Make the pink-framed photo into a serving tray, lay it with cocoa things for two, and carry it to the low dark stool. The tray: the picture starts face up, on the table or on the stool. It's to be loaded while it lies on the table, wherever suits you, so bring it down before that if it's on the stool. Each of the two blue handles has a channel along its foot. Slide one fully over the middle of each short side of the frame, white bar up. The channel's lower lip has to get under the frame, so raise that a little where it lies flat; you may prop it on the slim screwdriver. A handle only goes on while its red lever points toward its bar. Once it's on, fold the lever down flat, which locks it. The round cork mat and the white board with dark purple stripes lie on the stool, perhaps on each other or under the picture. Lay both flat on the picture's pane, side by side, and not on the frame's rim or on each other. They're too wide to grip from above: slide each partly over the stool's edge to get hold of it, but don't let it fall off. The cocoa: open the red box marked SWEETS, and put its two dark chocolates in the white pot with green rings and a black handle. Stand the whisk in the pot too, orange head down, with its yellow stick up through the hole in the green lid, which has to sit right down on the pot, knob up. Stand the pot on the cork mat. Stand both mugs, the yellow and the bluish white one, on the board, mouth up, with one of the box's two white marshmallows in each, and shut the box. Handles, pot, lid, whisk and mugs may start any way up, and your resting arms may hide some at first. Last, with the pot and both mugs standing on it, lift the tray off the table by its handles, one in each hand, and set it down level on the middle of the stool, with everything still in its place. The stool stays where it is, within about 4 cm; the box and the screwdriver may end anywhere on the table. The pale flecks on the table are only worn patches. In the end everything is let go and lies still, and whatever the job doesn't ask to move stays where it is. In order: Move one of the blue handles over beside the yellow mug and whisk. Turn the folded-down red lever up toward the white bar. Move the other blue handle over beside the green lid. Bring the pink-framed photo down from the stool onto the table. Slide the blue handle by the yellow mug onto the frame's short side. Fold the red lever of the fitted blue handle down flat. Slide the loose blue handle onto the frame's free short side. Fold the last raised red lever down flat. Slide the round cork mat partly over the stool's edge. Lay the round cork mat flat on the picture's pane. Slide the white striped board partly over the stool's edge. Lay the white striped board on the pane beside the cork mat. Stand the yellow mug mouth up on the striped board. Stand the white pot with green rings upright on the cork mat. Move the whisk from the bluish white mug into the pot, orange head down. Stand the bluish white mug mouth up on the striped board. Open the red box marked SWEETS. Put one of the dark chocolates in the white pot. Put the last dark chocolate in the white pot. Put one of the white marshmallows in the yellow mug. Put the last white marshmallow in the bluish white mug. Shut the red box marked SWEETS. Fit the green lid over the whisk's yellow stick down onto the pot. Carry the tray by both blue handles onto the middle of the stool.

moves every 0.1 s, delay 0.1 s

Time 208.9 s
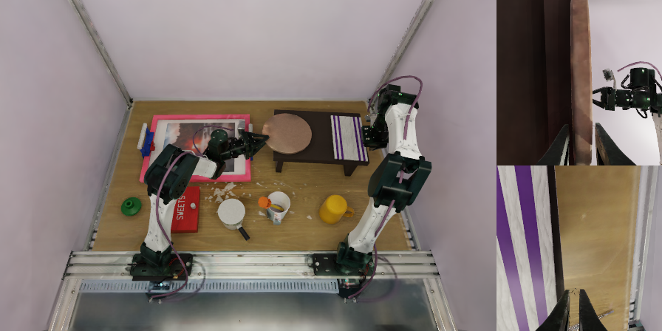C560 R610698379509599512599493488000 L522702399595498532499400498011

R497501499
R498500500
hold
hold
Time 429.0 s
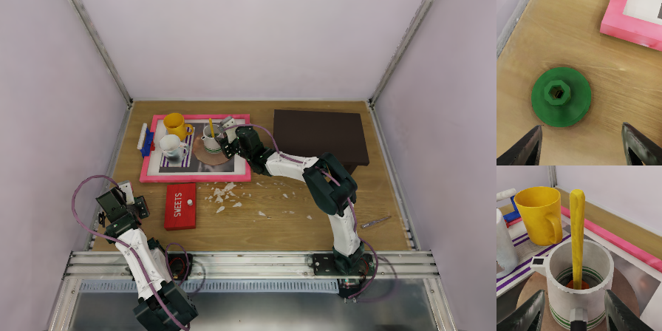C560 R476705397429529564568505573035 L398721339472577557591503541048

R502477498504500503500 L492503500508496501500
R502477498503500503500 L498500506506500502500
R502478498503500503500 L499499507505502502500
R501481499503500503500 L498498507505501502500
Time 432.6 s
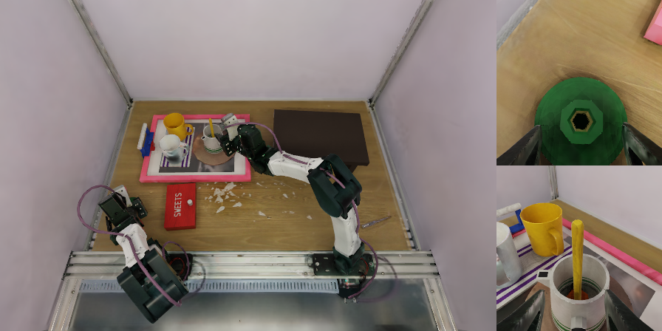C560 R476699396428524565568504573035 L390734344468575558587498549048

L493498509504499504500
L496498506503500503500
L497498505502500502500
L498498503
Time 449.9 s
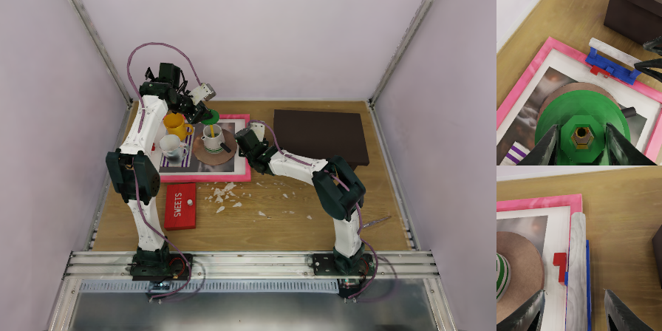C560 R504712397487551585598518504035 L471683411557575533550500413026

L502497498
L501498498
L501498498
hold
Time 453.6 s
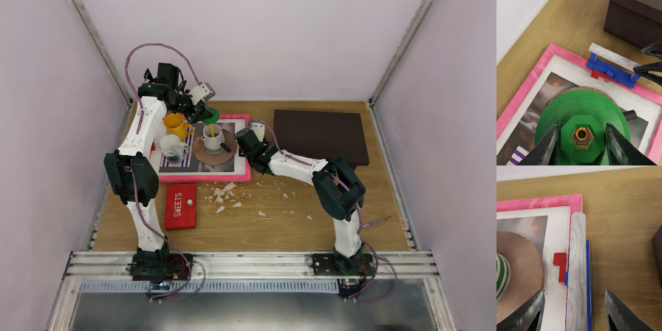C560 R504712397487551585598518504035 L471682410559573534549502413026

L500509501
L500507501
L500504501
hold
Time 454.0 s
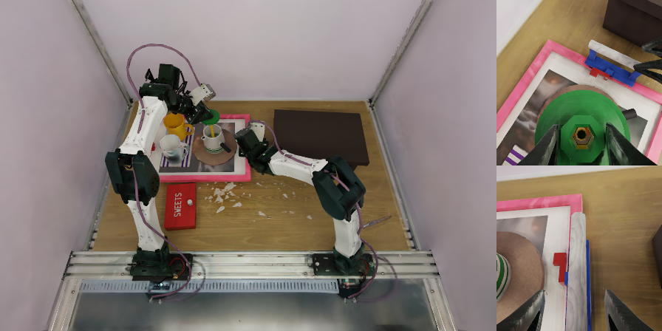C560 R504712397487551585598518504035 L471684411559574533549500413026

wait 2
L500500501
L500501502501500500490
L500504502
L500507502
L500511501
L500515500
L500513499
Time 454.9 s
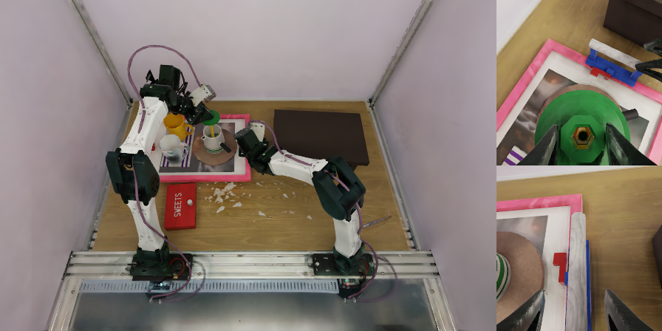C560 R504712397487551585598518504035 L471687411559574532549499413026

L500506500501500500490
hold
L500497501
L500497500
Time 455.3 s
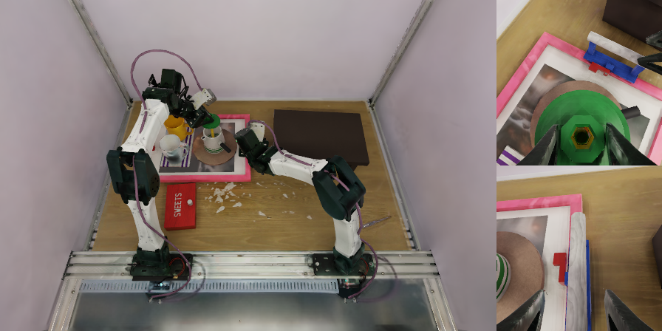C560 R504712397487551585598518504035 L471689410559575531549498413026

L500497500
L500497500
L500497499
L500496499
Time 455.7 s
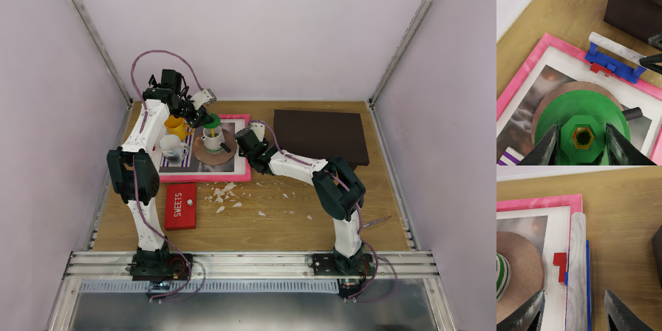C560 R504712397487551585598518504035 L471689411559574532549499413026

L500496498
L500496498
L500495498
L500494499
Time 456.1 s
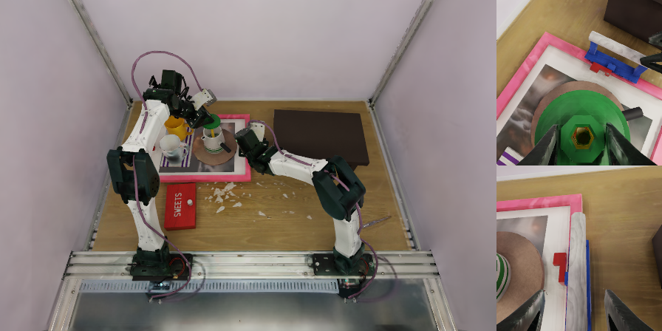C560 R504712397487551585598518504035 L471690411559574532549499413026

L500495499
L500497500
hold
hold
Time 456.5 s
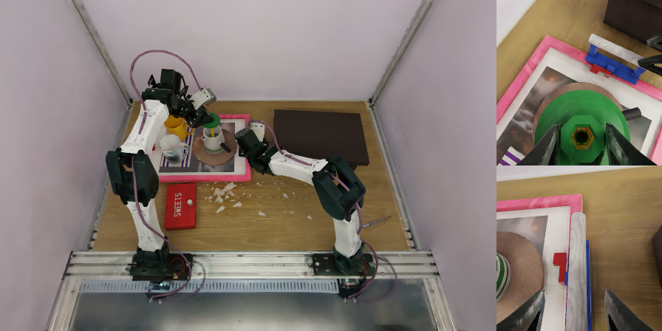C560 R504712397487551585598518504035 L471688411559574533549500413026

hold
L500502502501500500490
L500502503
L500506504502500500490
L500511503
L500519503
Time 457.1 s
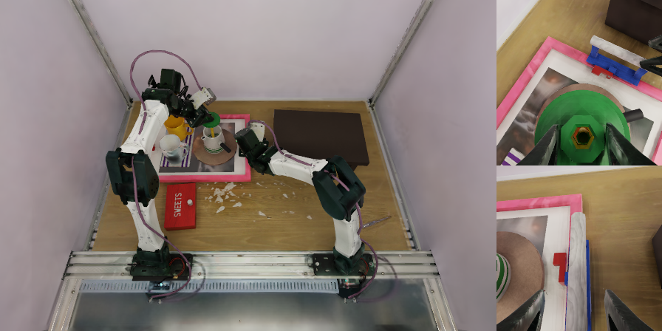C560 R504712397487551585598518504035 L471689411559573533549501413026

L500522503
L501524504
L501524504
L501522504
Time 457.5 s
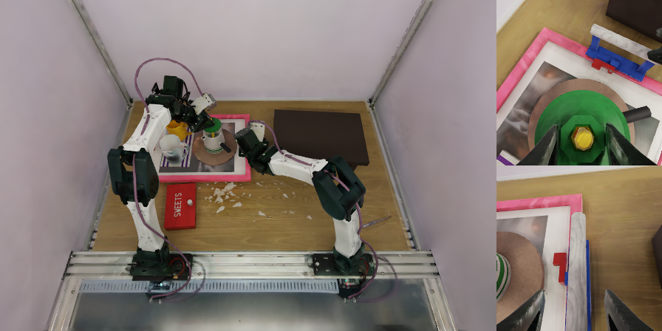C560 R504712397487551585598518504035 L471696411559574532549499413026

L500518503502500500490
L500513504
L500512503
L500512502
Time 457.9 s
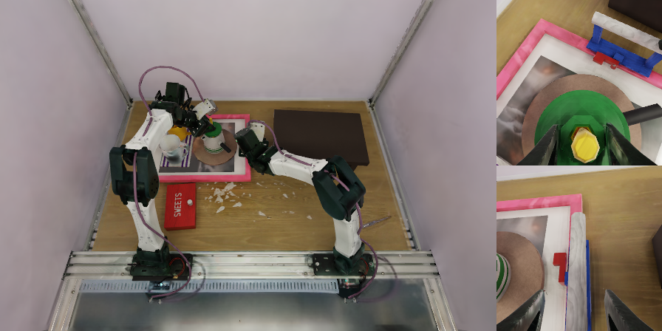C560 R504712397487551585598518504035 L471702411559574533549500413026

L500513500500500501490
L500510500
L500508500
L499508500
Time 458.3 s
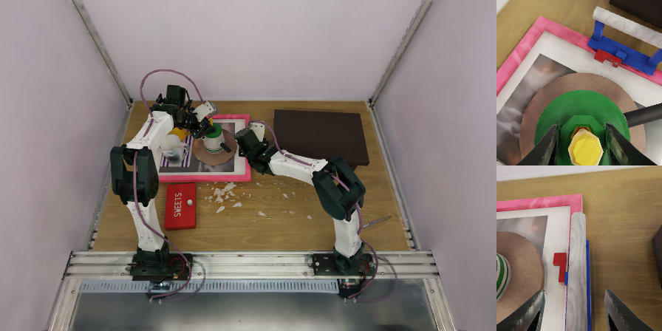C560 R504712397487551585598518504035 L471704411559574533549500413026

L499508500
L499506500
L499506500
L499506500
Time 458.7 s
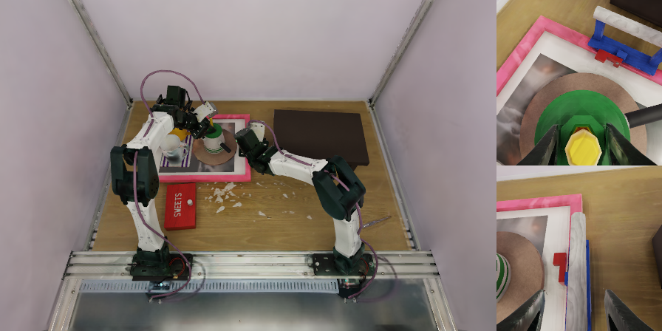C560 R504712397487551585598518504035 L471705412559574533549500413026

L499506500
L499505500
L499505499
L499505499
L499505499
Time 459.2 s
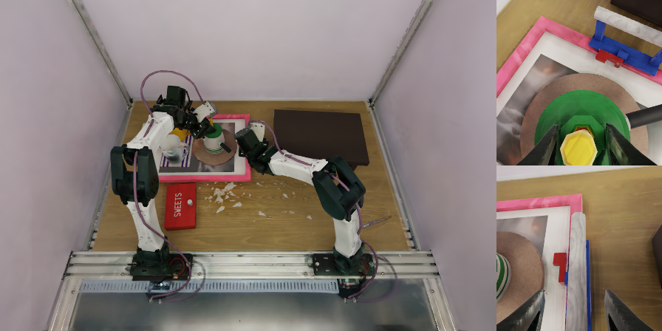C560 R504712397487551585598518504035 L471705412559573534549501413026

L499505499
L498505498
L498505498
L498505499
L499504498
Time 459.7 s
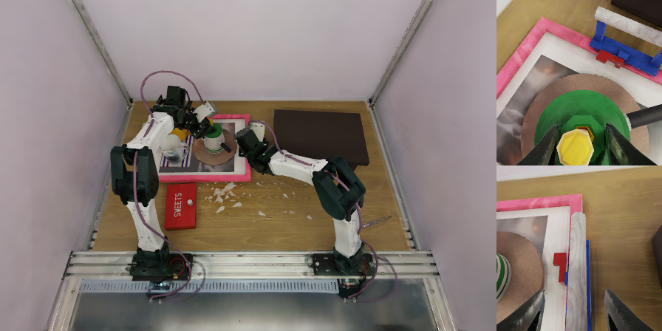C560 R504712397487551585598518504035 L471705412559573534549501413026

L499504498
L499504498
L499504499498500501521
L499504498498500500521
L499504499498500500520
hold
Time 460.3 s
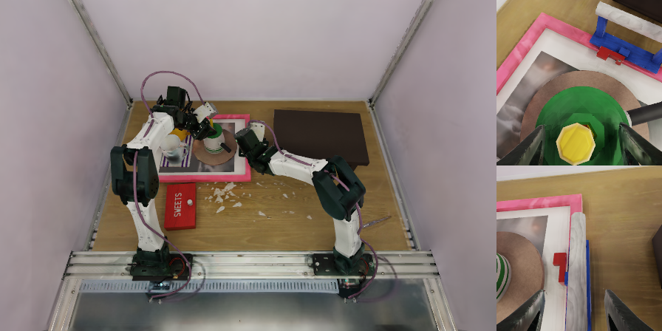C560 R504712397487551585598518504035 L470706411558575533549500413045

L502499501
L503499501
L502499501
L501498498
L499496495499502499500
L494491491
L490486487497502499500
L482475484498501499500
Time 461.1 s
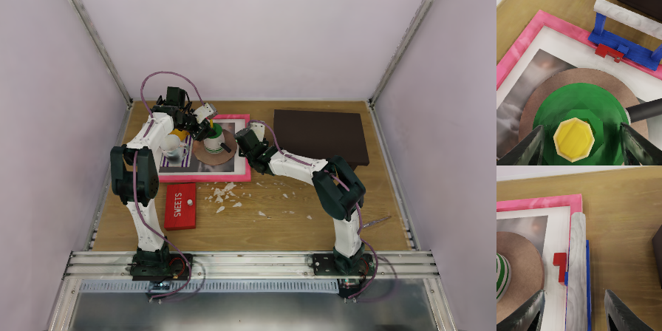C560 R504712397487551585598518504035 L470706411558575532549500413045

L477464484500500499500
L480459487503500499500
L486452493507500498500
L491444501513498496500
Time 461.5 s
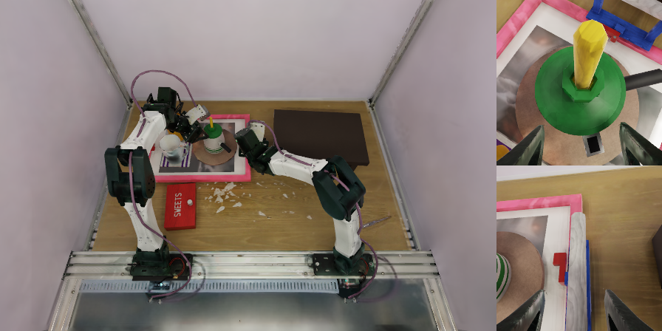C560 R504712397487551585598518504035 L462705407556578528551494414045

L493441505516496495500
L476435508519487493500
L458430511522478491500
L436444511521469488500
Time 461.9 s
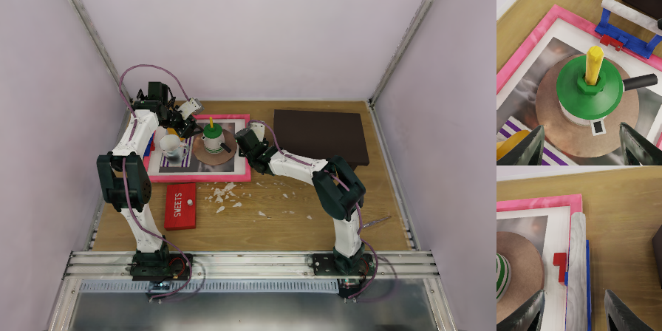C560 R504712397487551585598518504035 L458695408556574538556501417045

L422459511518463486500
L418479511514461484494
L418490511512461483494
L420499505512462484494
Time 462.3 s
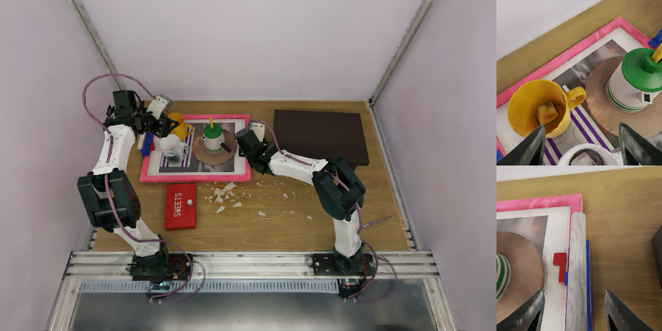C560 R504712397487551585598518504035 L432689409544564563582500443042

L420501499512462484500
L425508493510464486500
L428515490508466488500
L445522493504474490500
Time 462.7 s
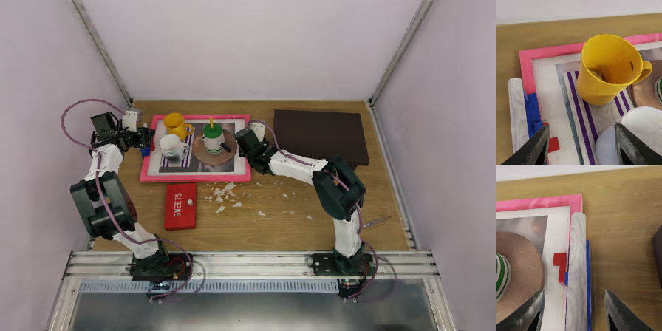C560 R504712397487551585598518504035 L407700405528559575596484477038

L459528496501480492500
L475520502501487495500
L484517504501492497500
L490506504502495500500
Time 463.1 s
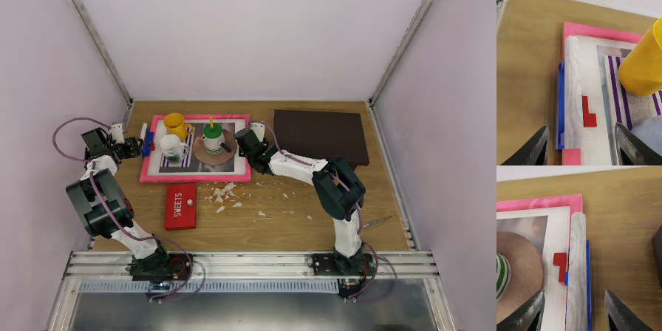C560 R504712397487551585598518504035 L395712401519561577596473497038

L491496506504496502500
L493493506505497502500
L494493505505497502500
L494494505504498502500
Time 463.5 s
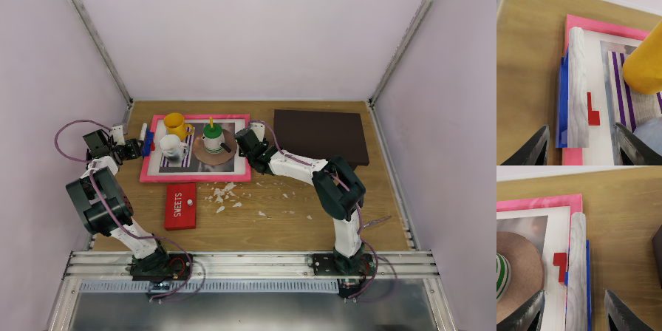C560 R504712397487551585598518504035 L394713402519560577596473498038

L495494504504498502500
L495494504503498502500
L496495503503498502500
L497497501
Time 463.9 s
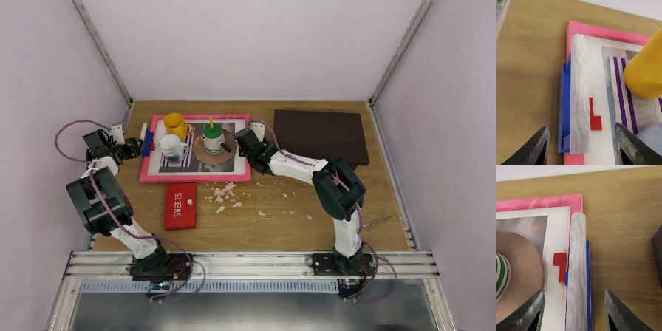C560 R504712397487551585598518504035 L393712402517559579596474499038

L499498500
hold
L500498500
hold
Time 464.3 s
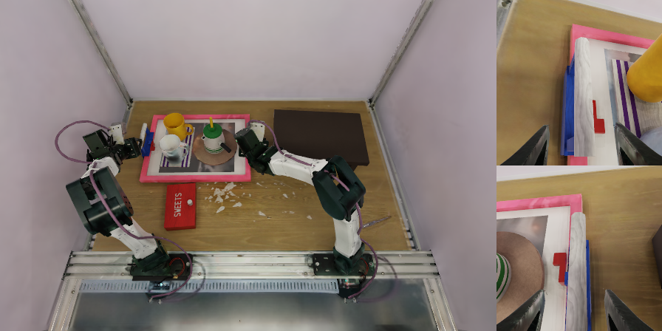C560 R504713397487551585598518504035 L393712403516558580597474499038

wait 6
R499503503500500501500 L500499503
R498505506 L500500507
R498510511 L502502513501500499500
R498515516 L502504520
R497514520501500502500 L501507524
R495510522502499503500 L503510528
R493506521502499503500 L503508528
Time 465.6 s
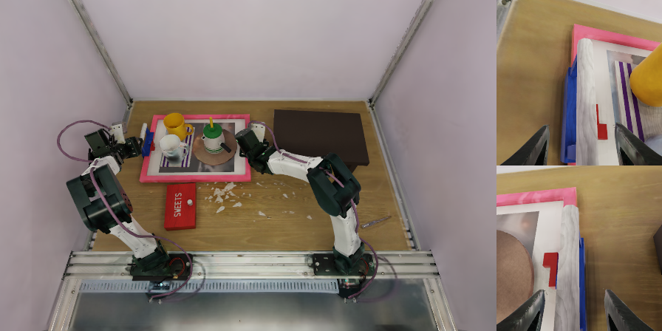C560 R505719401490553584599517501036 L393715406516558580596473501038

R492504520502498503500 L502506527
R493502516502498502500 L501505525
R494502511 L501506523502501501500
R495500508 L501505519
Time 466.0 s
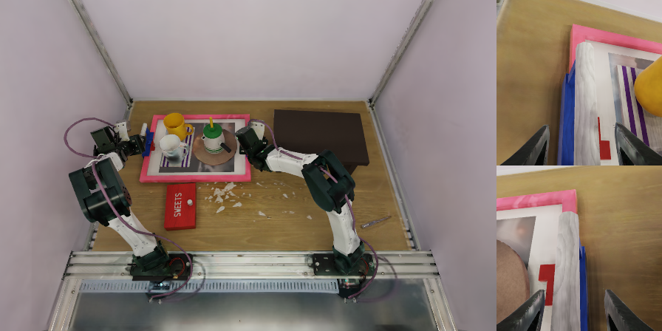C560 R504721405489552585598518501036 L394717410516558580596473501038

R494498506 L501504516
R494497506 L501501513
R495497505 L501499512
R495497505 L501499511
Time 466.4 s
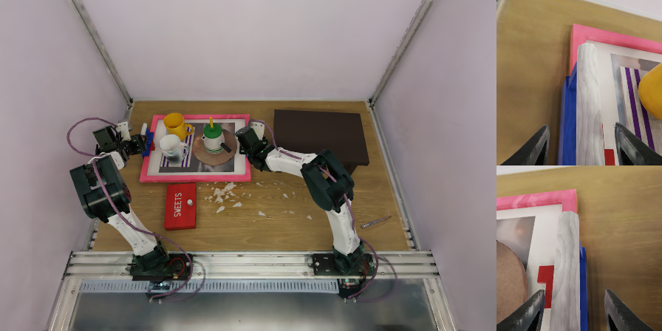C560 R504721406489552585598518502036 L394719412516558580596473500038

R496497504 L501499511
R496497504 L501499509
R498498503 L501499506
R499500502500500501464 L500499502501500500461
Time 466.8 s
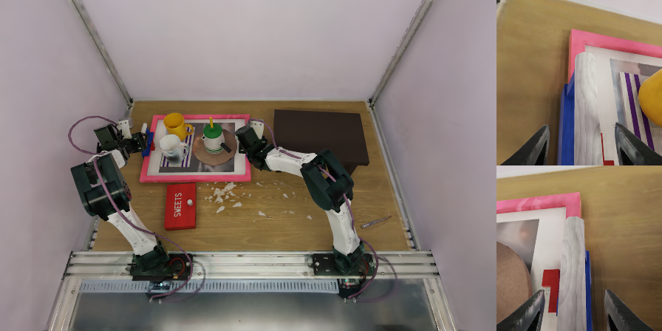C560 R503721406487551585598519503036 L394718414516558580596474499038

R500500500500500500464 L500500501500500500461
R500501500500500500479 L500501500500500500478
R500501499500500500485 L499501499500500500484
R500501499500500500485 L499501499500500500484
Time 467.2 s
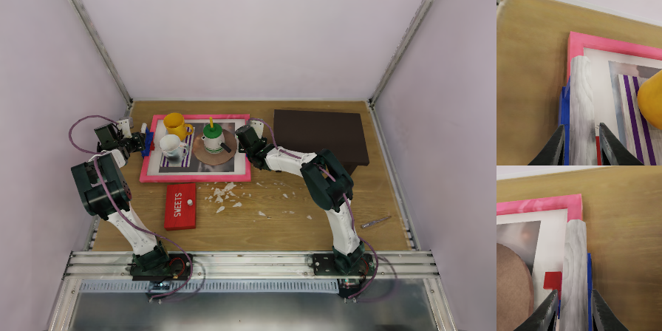C560 R503721407487551585598519503016 L394718415517557580596474499017

R500501499500500500485 L499501499500500500484
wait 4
R501499499 L500500498499500500490
R502498498499500499490 L500499497498500499490
R502492498 L501493497
R502486498 L501487497
R502480497 L501480497
R502473497 L501474497
R502467497 L501468497
R502461497 L502461497
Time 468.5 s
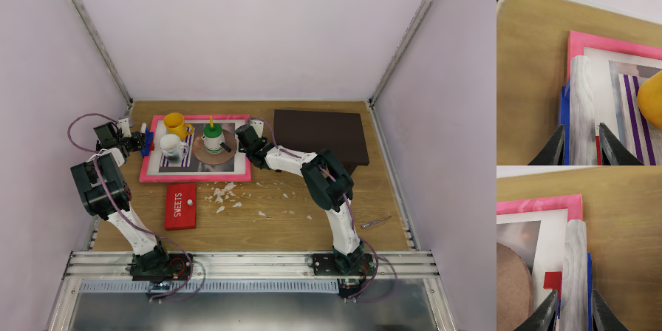C560 R503720407487552584598519503016 L394718415517559579596473500017

R502455498 L501455498
R502449499503501502490 L501450499504500501490
R501448500504501503490 L501448500506500502490
R501447501506501504490 L501446502509500503490
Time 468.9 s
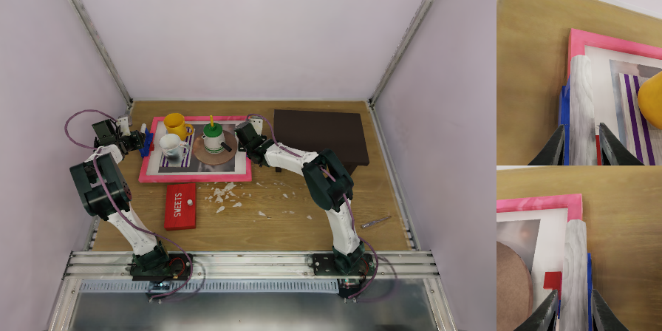C560 R503719406488556582599516503016 L394718414518563575596471502017

R500449502507502505490 L500447504510500503490
R500450502508502505490 L499448505511501503490
R500450503508502505490 L499448506511501504490
R500450503508502505490 L499448507512501504490
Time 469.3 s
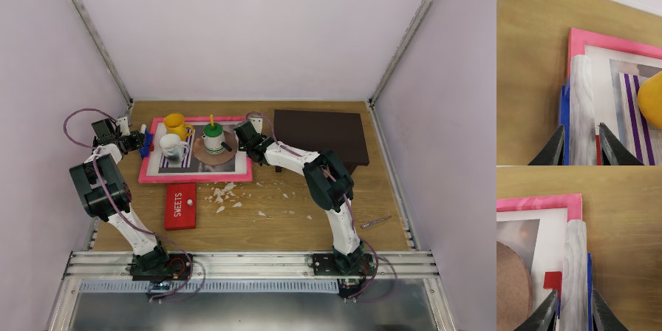C560 R503718406489558581599515503016 L394717413518565574595470503017

R500450503508502505490 L500448507512501504490
R500451503508502506490 L499449507512501504490
R500452503509502506490 L499450507512501504490
R499454505509502506490 L498454509512501504490
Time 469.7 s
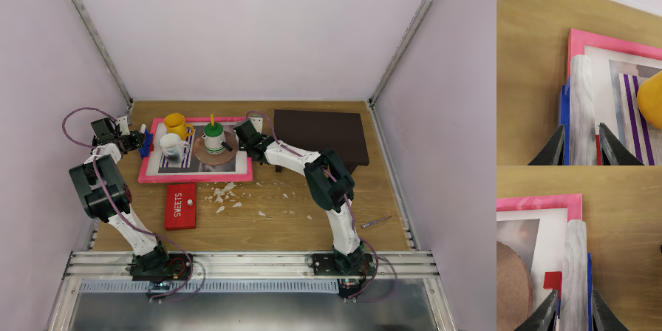C560 R503717405489559580599514503016 L395715412518565573595470503017

R498459507510502506490 L498460510512501504490
R499468507508502505490 L498470510511501503490
R500482506506502503490 L499482508508501502490
R500496504503502501490 L499493507505501501490
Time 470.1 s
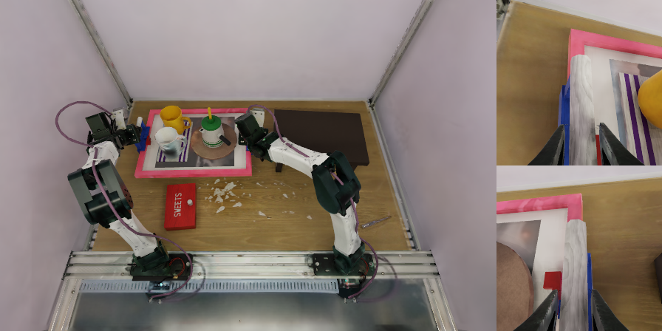C560 R503706406487553583598519504016 L395705413516561578596473501017

R499504503 L499498506503501501490
R499506503 L499500504
R500506503 L499501504
R500507503 L499502503
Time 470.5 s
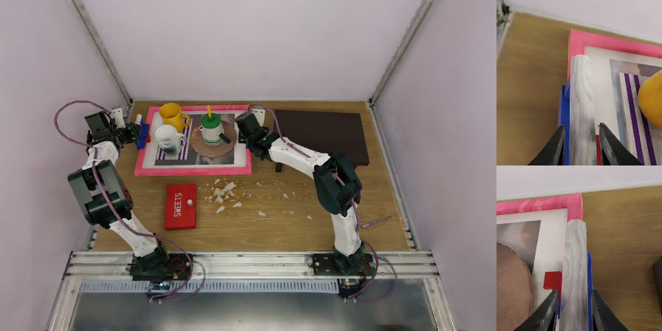C560 R503704406487551585598519504016 L395703414517558580596473500017

R499508501 L499503502
R499509501 L499505501
R499509500 L499506500
R500509500 L500506500
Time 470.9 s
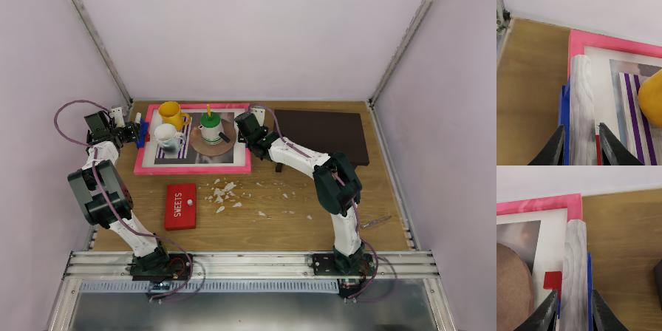C560 R503704407487550585598520503016 L394702414516557581596474499017

R500509500 L500506500
R500506500 L500506500
R500504499 L500506500
R500502499 L499505500
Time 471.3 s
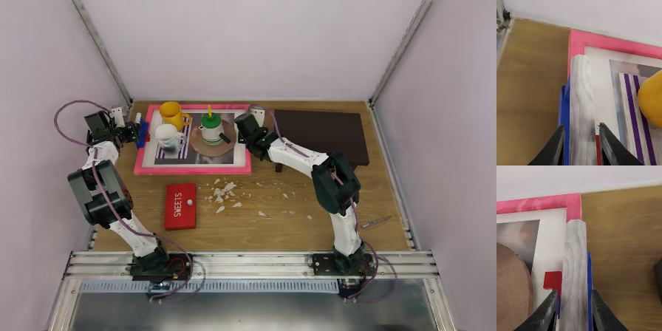C560 R503706407488551585598519503016 L394703414516557580596473499017

L500504500
L500502499
hold
hold
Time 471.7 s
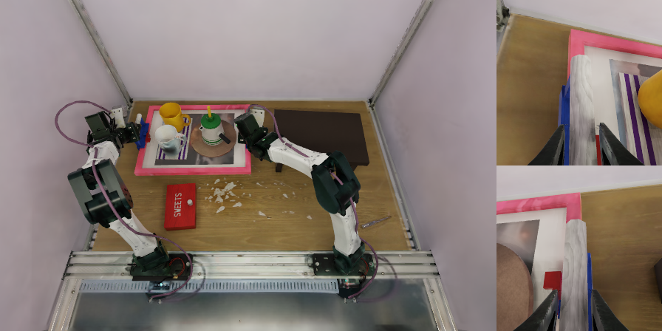C560 R503706407488551585598519503016 L394704414517558580596473499017

hold
R501500498498499499490 L501499497499500499490
R502498496497499498490 L502497495497500499490
R503488496497499498490 L502487495497500498490
R503478495497499498490 L502477495497500498490
R503467496 L502465496
R503460496 L502458495
R504457495 L503454493
